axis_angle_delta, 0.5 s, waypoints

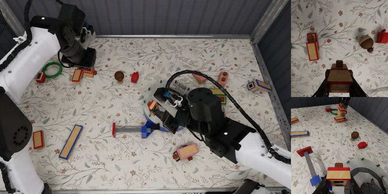R 271 -42 164, 53 70 -48, 83 -53 14, 31. L 450 199 153, 32 -8 -94, -24 -97 0, 31. Camera 3 4 709, 49 -2 -87, -1 -100 2

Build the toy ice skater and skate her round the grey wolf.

right position: -0.6 -0.2 -1.5; rotation: 0.29 0.91 -0.29 26.5; gripper: 0.0
left position: -0.2 0.2 0.3; rotation: -0.80 0.09 0.60 0.2; gripper: 0.0
